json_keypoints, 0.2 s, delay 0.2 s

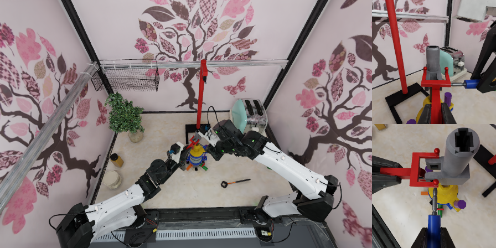R 234 -46 282, 40 44 -80, 74 -67 0, 13. L 242 49 277, 74 -68 3, -68 -74 -1, 10. Camera -127 63 894, 65 -1 -76, -3 -100 -1
{"right": {"points": [186.5, -98.9, 377.8, 222.2, -34.5, 281.6, 246.7, -56.8, 281.5]}, "left": {"points": [153.3, 130.3, 272.8, 231.6, 38.2, 276.5, 251.8, 60.2, 276.7]}}

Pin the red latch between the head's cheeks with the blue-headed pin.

{"right": {"points": [185.5, -101.4, 379.1, 227.4, -38.7, 285.2, 242.4, -52.0, 285.2]}, "left": {"points": [153.7, 130.5, 271.7, 236.7, 43.5, 276.9, 250.0, 58.5, 276.8]}}
